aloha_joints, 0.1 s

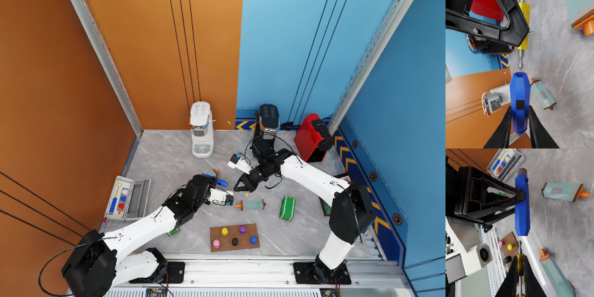R joints 34 102 83 -49 -41 -13, 269 8 165, -14 70 -70, 78 -36 -51, 10. L joints -40 67 36 1 -13 82, 303 101 161, 78 -37 -50, -45 21 -87, 25. Camera -123 59 877, 64 1 -76, 1 -100 0
[-0.707, 1.166, 0.622, 0.019, -0.230, 1.429, 0.26, 0.587, 1.773, 1.445, -0.854, -0.724, -0.222, 0.11]

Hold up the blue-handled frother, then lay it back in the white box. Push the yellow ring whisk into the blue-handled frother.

[-0.707, 1.166, 0.622, 0.019, -0.230, 1.428, 0.00, 0.588, 1.783, 1.460, -0.849, -0.708, -0.221, 0.00]
